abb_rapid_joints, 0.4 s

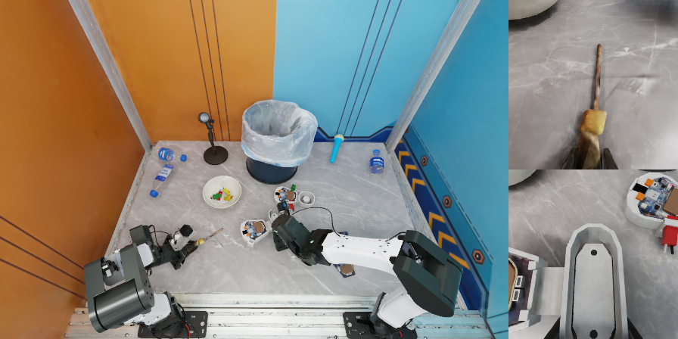R joints 54 92 47 -7 21 28, 274 -28 64, 63 25 -74, 33 -94 -4, 42. L joints 27 81 21 -13 50 70, 240 283 13, 51 -60 -61, -77 -64 0, 19. Camera -123 51 882, 63 1 -77, 1 -100 -1
T_ROB_R: MoveAbsJ [54.2,91.6,46.8,-7.4,21.3,28.5], vmax, fine, tool0;
T_ROB_R: g_MoveTo 41.8;
T_ROB_L: MoveAbsJ [27.0,81.3,20.7,-13.2,50.2,70.1], vmax, fine, tool0;
T_ROB_L: g_MoveTo 19.0;

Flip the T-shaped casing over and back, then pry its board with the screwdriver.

T_ROB_R: MoveAbsJ [53.5,99.9,40.8,3.2,24.5,27.3], vmax, fine, tool0;
T_ROB_R: g_MoveTo 0.0;
T_ROB_L: MoveAbsJ [26.9,81.5,20.5,-13.7,49.6,70.0], vmax, fine, tool0;
T_ROB_L: g_MoveTo 0.0;
